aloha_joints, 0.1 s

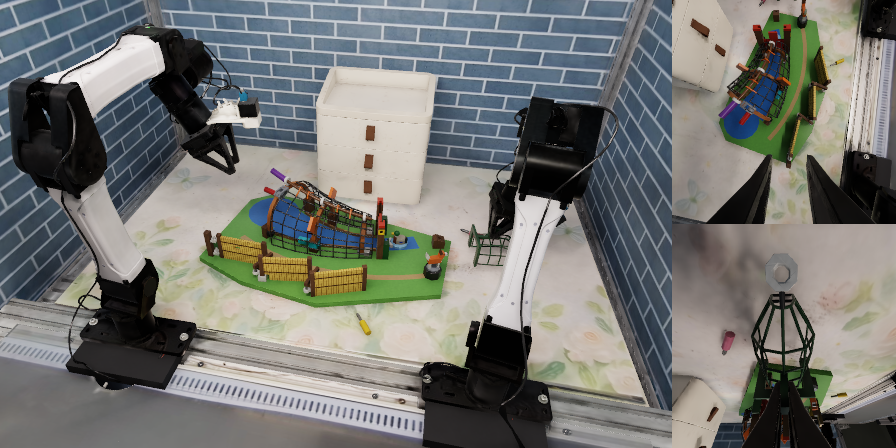R joints -10 112 86 -70 -14 69, 346 -331 90, -4 25 -97, -99 -16 0, 7. L joints -7 83 86 -84 29 72, 251 196 249, 7 -49 -87, -99 -16 1, 36. Camera -467 -153 704, 77 15 -62, 20 -98 0
[-0.128, 1.455, 1.504, -1.472, 0.499, 1.255, 0.40, -0.181, 1.949, 1.506, -1.213, -0.239, 1.199, 0.07]

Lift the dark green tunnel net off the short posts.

[-0.128, 1.455, 1.504, -1.472, 0.499, 1.255, 0.40, -0.199, 1.939, 1.461, -1.170, -0.244, 1.184, 0.00]
